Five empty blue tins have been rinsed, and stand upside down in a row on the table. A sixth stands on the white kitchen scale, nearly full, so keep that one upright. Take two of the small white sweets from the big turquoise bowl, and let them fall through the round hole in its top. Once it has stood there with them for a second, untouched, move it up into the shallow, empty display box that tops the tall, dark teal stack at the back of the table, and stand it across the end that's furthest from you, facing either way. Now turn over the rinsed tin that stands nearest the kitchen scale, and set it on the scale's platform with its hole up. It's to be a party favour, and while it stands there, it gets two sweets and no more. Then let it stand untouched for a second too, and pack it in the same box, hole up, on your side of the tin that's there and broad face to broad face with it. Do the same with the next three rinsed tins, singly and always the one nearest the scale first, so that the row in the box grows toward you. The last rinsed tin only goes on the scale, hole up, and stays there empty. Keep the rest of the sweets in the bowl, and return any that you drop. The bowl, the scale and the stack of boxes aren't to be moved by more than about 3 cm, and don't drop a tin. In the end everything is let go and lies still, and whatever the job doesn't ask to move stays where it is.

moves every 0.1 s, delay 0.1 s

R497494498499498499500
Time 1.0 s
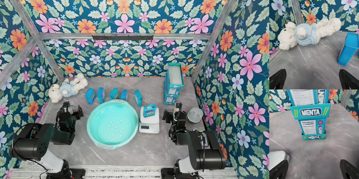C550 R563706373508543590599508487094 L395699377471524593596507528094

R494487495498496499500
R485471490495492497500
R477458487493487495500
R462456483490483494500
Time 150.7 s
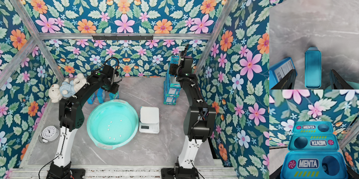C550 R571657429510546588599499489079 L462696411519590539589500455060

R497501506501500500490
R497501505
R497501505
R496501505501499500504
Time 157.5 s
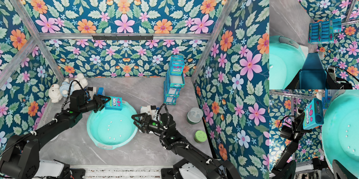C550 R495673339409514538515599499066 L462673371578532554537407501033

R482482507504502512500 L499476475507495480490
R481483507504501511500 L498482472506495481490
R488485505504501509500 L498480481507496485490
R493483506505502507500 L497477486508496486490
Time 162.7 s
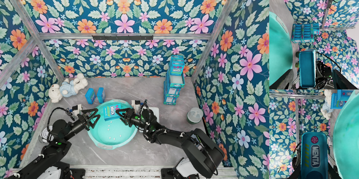C550 R475667350410508543508600500033 L448668348575503566507400497069

R535508516488514476490 L483512507494505522500
R537517515485515473490 L484509509496506523500
R539522513484515472490 L484512510496506523500
R540523511484515472490 L484513509496505523500
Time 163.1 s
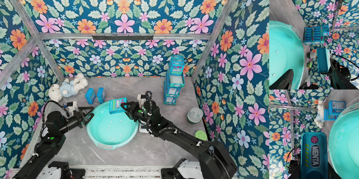C550 R482663355419524553524597492033 L442669353573519565525403501069

R542522509485515472490 L483512509497505523500
R544520508485516472490 L483510510498504523500
R545520508486516473490 L481509512498504524500
R545522508485516473490 L481509513498503524500
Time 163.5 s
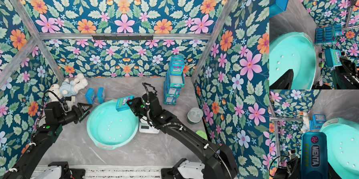C550 R491663360435547560543588478033 L436671358569537562546411502069

R545528509484516472490 L479508514498502524500
R545530508484516472490 L477509514498501525500
R546530506485516472490 L477509515498501525491
R546529504486517473490 L477509515498501525491
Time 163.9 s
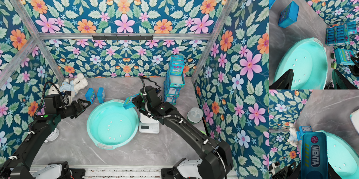C550 R500666365457566562558573463033 L431673364561552560564423501067

R544530503486517473490 L477508516498501525494
R542530502486517473490 L476507516498500525500
R541532501486517473490 L475506516498500525500
R540533500487518473490 L475506516498500525500
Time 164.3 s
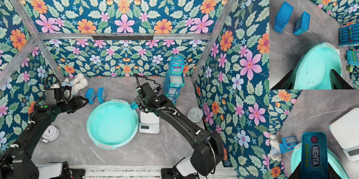C550 R509673369482579559567553448033 L425674370548565559580440501061

R537534497487518474490 L475506516498500525500
R535534496488519474490 L475506517498500525500
R531533494488519474490 L476506517498500525500
R527533492489519473490 L476505517498500525500
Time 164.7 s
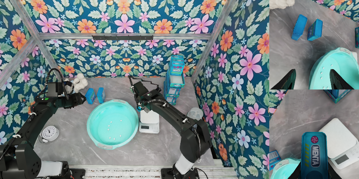C550 R516683372509586550568531434033 L418676376532574559592460502061

R525531490490517475490 L476504515498500524500
R525527488491515478490 L477502513498500521500
R525521488493513481490 L480502511498500518500
R523514489495511485490 L484501508498500516500
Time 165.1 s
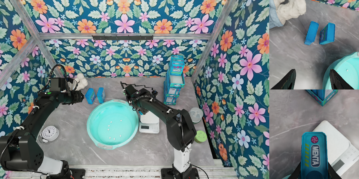C550 R518693373531586541564513424033 L412678382516580558598480501061

R520511489496509488490 L487500506498500513500
R518509489496507490490 L489499505499500511500
R516509489496506490490 L490499505499500509500
R515509489496505491490 L492499504499499508500
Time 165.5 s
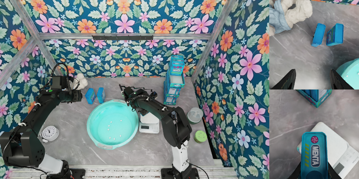C550 R519697373539584538560508420033 L409678384507582557600491500061

R515509489496504491490 L493499505499499508500
R515509489496504492490 L493498505499499508500
R515508489496504492490 L494497504499500506500
R515508489496503492490 L495497503499500504500
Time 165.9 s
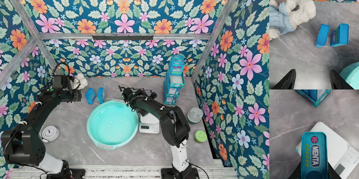C550 R519699373540584537559507419033 L407679386502582557600498500061

R515506489496503492490 L497498501
R515505488496503493490 L497498500
R515505488496503493490 L497498500
R515505488496503493490 L497498500
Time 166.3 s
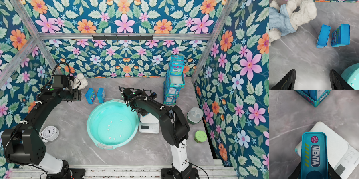C550 R519699373541584537559507419033 L407679386501582557600499500061

R514505489496502493490 L498499500
R511504490496502494490
R508503493497501496490
R504501496
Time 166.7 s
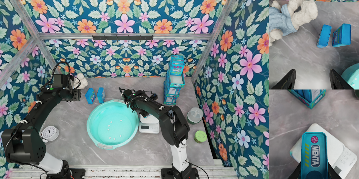C550 R522700371546582534557502418033 L407678386500582557600500500061

R502501498
hold
hold
hold
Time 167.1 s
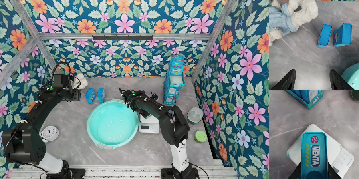C550 R523700370547582533557500418033 L406678386500583556600500500061

hold
R499500500500500501522
R499500500500500501522
R499500500500500501516
hold
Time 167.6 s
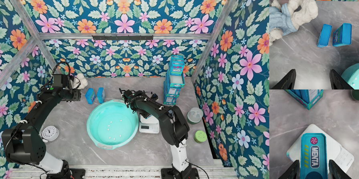C550 R523700370547582533557500418053 L406678386500583556600500500061

R498494499
R497488498
R493474497500498501500
R489459496501496501500
R482450495501490502500
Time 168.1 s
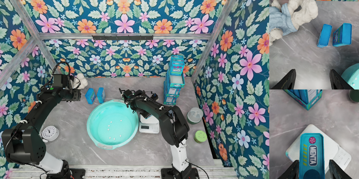C550 R523698370548582532557499418054 L406678386500583556600500500061

R480447492501484501500
R475451489500478501500
R470454490500474501500
R462465492501472502500
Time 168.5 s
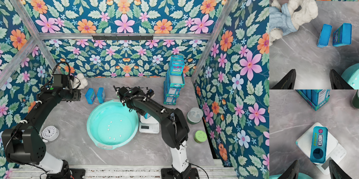C550 R515687368542582539569499428054 L406678386500583556600500500061

R457476494501471502500
R454489496501471502500
R452497499501471504500
R464497501502479505500
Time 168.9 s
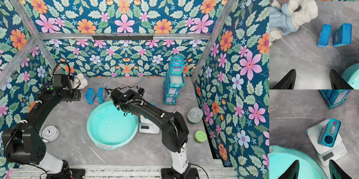C550 R504683365532582548586496449054 L406678386500583556600500500060

R465504501501479505471
R462508502501477505471
R467505501502481506485
R464509501502478507500
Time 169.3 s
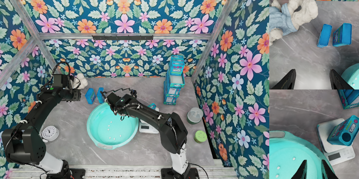C550 R496689364523583551594494468026 L406678386500583556600500500060

R461513503502476507500
R467507503502480507500
R464508504503478509500
R461512505503476509500
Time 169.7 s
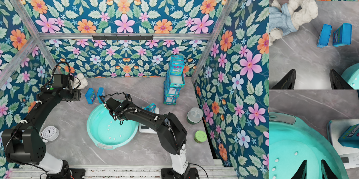C550 R489697363514584553599492486026 L406678386500583556600500500060

R468509504503480508500
R467511506503478509500
R466516508504475509500
R472512506503480508500
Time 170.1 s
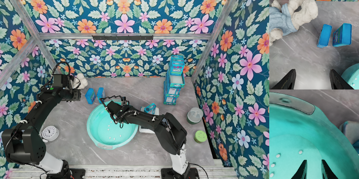C550 R485705363504584553600493504026 L406678386500583556600500500060

R472513507503479508500
R471513509503480509500
R475517508503481508500
R480518508502485507500
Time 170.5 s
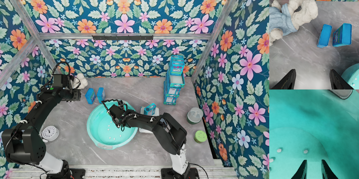C550 R481713362492585553597494523026 L406678386500583556600500500060

R481514509503488508500
R481509510503491508500
R483506509503492508500
R484503509503494507500
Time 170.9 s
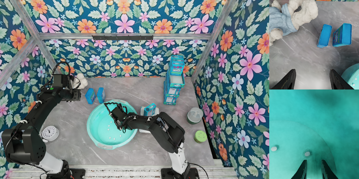C550 R479720362487585551595495532026 L406678386500583556600500500060

R486502508502495507500
R487502508502496506500
R489503507502497506500
R490504506502497506500
